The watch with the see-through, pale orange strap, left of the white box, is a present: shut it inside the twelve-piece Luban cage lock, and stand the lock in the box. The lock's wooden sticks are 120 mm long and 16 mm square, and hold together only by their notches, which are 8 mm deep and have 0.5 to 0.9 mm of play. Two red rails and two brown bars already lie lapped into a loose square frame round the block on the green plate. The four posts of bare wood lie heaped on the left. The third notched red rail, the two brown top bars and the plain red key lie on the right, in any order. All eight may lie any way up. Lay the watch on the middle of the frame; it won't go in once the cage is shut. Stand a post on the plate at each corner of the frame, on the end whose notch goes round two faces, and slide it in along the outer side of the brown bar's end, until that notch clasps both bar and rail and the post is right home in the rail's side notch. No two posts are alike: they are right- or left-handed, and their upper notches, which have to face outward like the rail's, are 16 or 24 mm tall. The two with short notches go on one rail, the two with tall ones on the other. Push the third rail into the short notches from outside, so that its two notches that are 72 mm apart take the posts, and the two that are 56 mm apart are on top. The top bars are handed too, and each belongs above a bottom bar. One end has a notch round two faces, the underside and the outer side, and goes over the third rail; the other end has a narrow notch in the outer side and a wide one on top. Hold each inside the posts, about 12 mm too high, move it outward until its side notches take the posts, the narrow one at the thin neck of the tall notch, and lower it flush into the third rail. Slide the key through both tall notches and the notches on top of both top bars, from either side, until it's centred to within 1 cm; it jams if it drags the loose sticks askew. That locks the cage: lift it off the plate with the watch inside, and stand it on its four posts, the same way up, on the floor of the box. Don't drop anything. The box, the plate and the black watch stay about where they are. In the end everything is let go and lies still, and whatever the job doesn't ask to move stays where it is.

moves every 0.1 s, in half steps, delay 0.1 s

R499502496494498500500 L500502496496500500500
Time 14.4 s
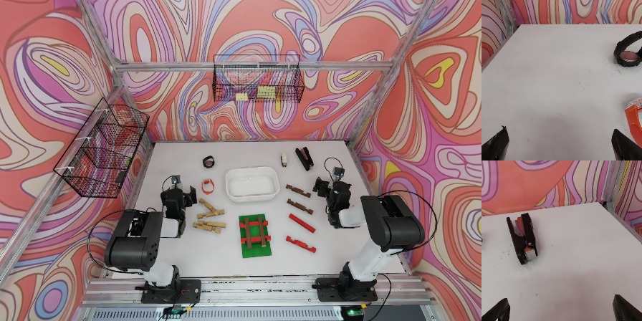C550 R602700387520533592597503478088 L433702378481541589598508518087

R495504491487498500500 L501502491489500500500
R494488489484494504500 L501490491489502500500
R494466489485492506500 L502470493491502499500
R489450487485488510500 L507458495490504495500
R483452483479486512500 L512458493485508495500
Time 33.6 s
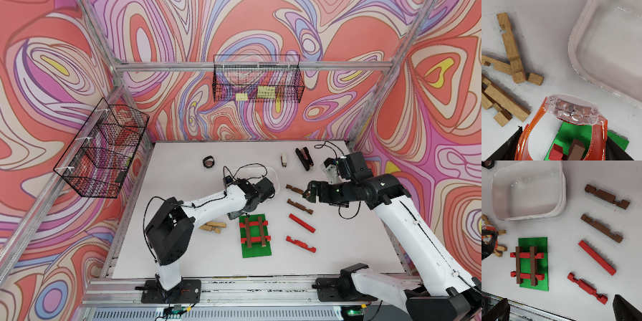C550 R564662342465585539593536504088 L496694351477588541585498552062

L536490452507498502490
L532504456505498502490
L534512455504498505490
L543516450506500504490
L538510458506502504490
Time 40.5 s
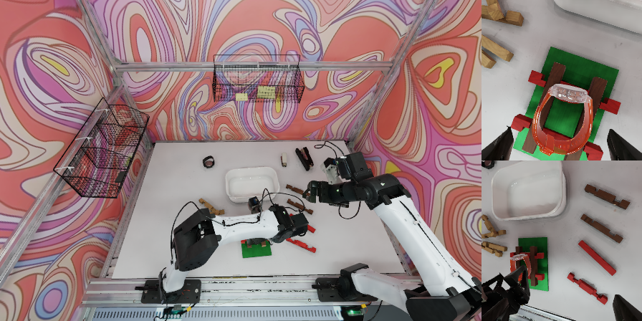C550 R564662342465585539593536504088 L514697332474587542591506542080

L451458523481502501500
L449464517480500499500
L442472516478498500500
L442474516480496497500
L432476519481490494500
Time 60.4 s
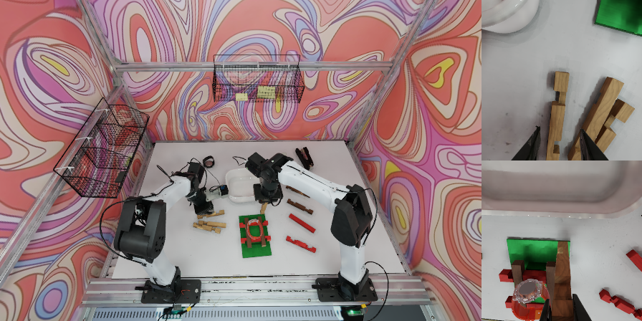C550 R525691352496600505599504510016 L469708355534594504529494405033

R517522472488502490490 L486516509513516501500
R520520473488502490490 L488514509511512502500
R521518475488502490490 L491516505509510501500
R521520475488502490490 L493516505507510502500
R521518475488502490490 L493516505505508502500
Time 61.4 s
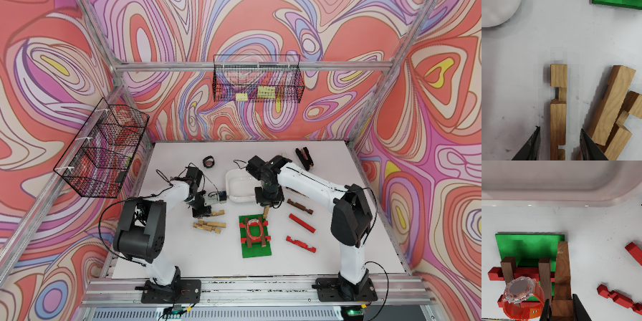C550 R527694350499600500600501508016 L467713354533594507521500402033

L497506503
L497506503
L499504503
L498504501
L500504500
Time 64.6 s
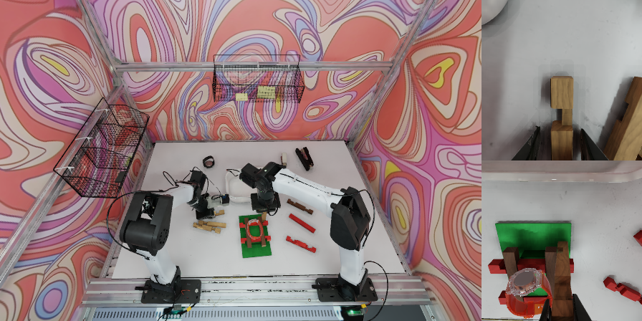C550 R524695344502600501600498508016 L470720355533594507520501402033

R497500497
hold
hold
hold
hold
R503500503
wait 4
R499500498 L500500500498500501467
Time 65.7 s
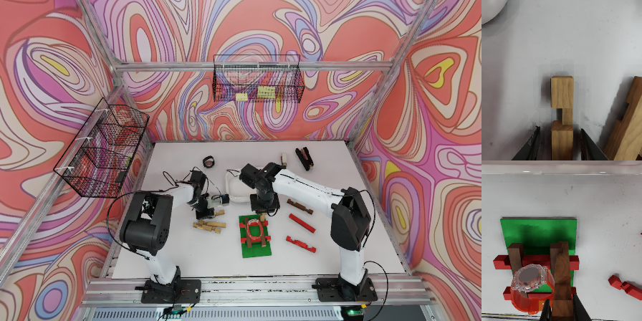C550 R523695343500600500600500508016 L470720355533594507520501402033

R497500497 L500500500498500501467
R496500491 L500500500498500501486
R498500484 L500500500498500501486
R499500485 L500500500498500501486
R500500483500500500490
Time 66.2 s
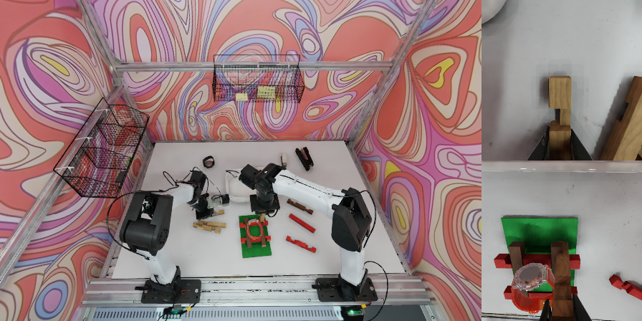C550 R523695342500600500600500508016 L470720355533594507520500402016

R501500480
R503500480
R502500482
R501500485
R501500487
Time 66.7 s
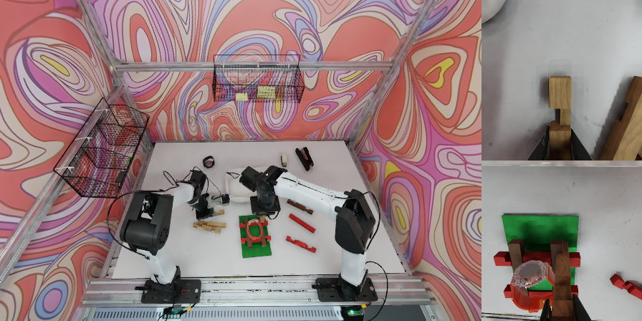C550 R523695341499600502600501508016 L470720355533594506520500402016

R501500487
R501500487
R501500487
R501500487
R502500489
R501500491
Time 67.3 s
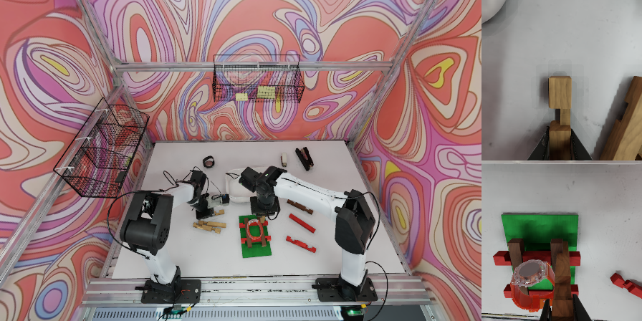C550 R523695340500600502600500508016 L470720355533594506520500402016

R502500495
hold
hold
hold
R500500500498500501520
R500498500498500501520
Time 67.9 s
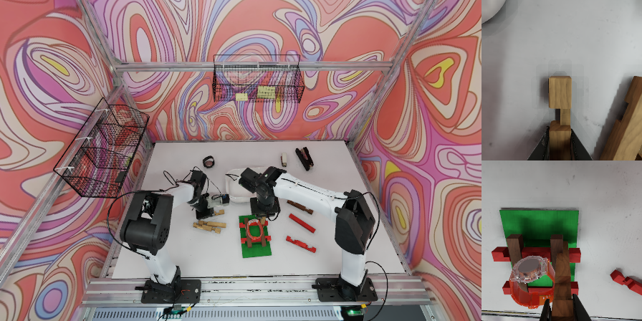C550 R523695339500600500600500508017 L470720355533594506519500402016

R501500502500500500516
R504498518507500497500
R505498524511500496500
R505498524511500496500
R508488516509500495500
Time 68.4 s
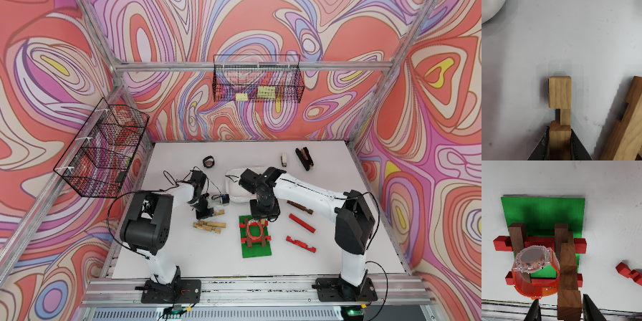C550 R522695336499600495600502509034 L470720355533594506519500402016

R510478509504500494500
R508462505
R508452504
R506446504
R505442502500498496500
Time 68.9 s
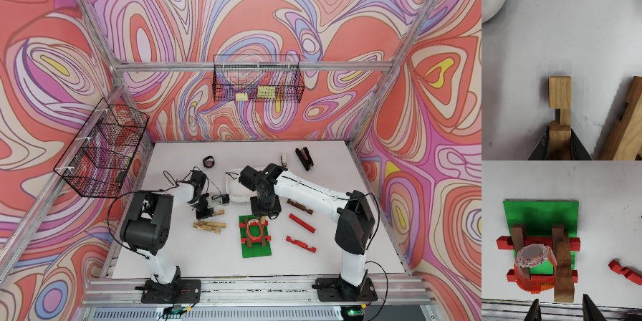C550 R523690337500600497600500509034 L470720355533594506519500402016

R495440510504490494500
R489444515506482493500
R494468507507470489500
R503488497506460483500
R514500491507454480500
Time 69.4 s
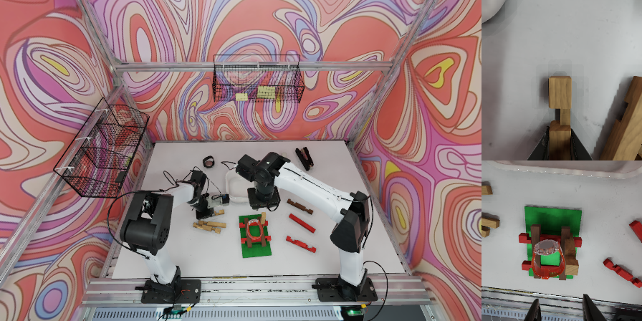C550 R520679340500600503599500517034 L470720355533594506519500402016

R511500496509450479500
R511498500510448481500
R511498500511446479500
R511496500511446479500
R513496500511444479500
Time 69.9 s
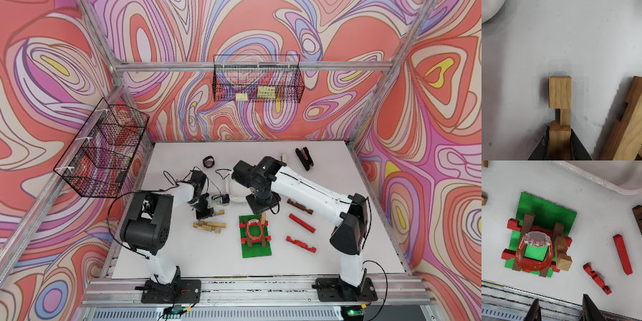C550 R522678339508599509589488544034 L470720355533594506519500402016

R513496500509446478500
R515492499509446478500
R513486500511446479500
R514486497511444477500
R514484497509444478500
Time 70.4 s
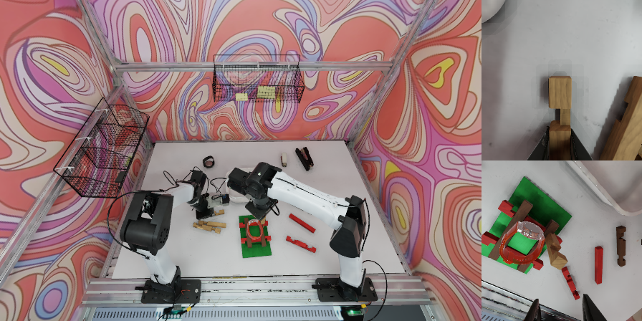C550 R523679338517597517568476570034 L470720355533594506519500402016

R513478500509446479500
R515474499509446479500 L500490494498500501490
R515474499509446478500 L498480488496500500490
R514476497508446476500 L499462485
R513476500509446473500 L499446485496502500490
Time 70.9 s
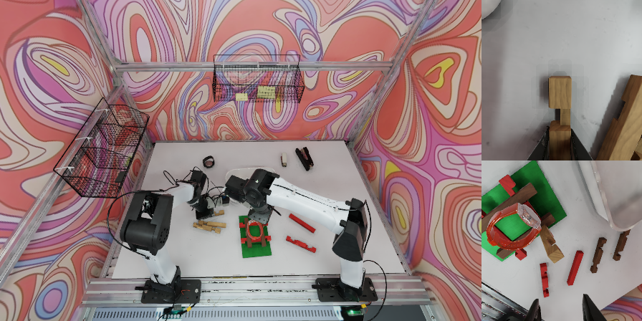C550 R524677337522594527538466586034 L469720354532595504520498402016

R515476499509448473500 L489424493498500501490
R515476499507448474500 L477412500500498500490
R515474499507448474500 L470408511498488501490
R513474500507450472500 L465412520494480502490
R509476501507462480500 L474436512494482502490
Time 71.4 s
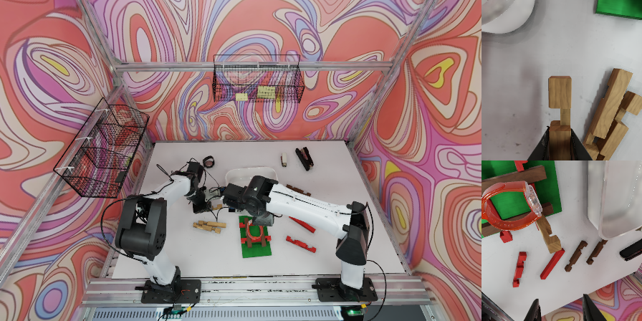C550 R525675337526589537504460592034 L467707357532595505522497403016

R509478501507462478500 L498444511491478505490
R511478500506460476500 L518448513488474507490
R510474498507454472500 L533442524488466507490
R509472496506452470500 L544448526488462507490
R509472496506452470500 L546458515486458508490
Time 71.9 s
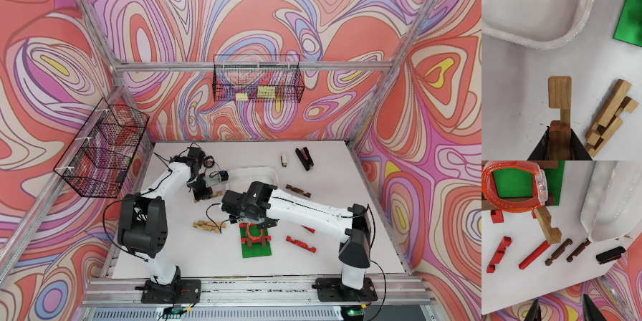C550 R525673336529583547472461587034 L471693365528596508538497408016

R510472498507452467500 L548464510486456508490
R510472498506452466500 L552466508488454507490
R510472498506452466500 L557466509489454506490
R510472498506454466500 L560470505491454505490
R510472498506456466500 L563472502493454505490
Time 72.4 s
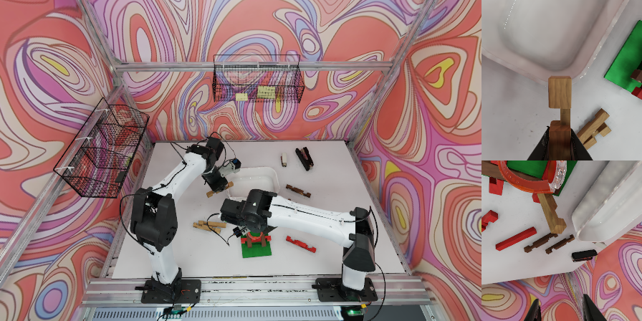C550 R526671336529578556444467576034 L483687368523597509556494418016

R506470500508456465500 L565474497493454505490
R506472500508456465500 L566474494495452504490
R508472499508458465500 L567478492497452503490
R506472500508460465500 L567480490499452503490
R504472499508462465500 L568482487499454503490
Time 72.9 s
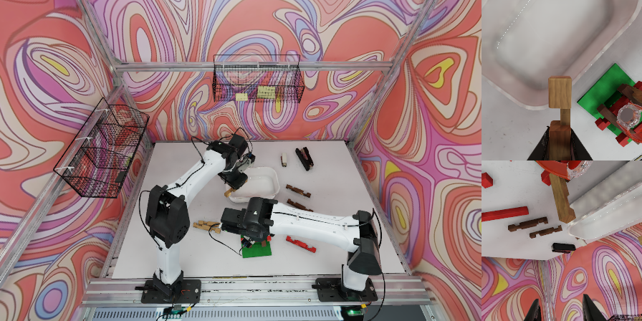C550 R526668335529570565421480557034 L499682367519597512574494433016

R504472499508462465500 L570482487501454502490
R506474498508462465500 L570484482502454499490
R506472498508464465500 L569488478502454499490
R504474500506474476500 L540492487502464499490
R498478501507476480500 L542492486504464499490
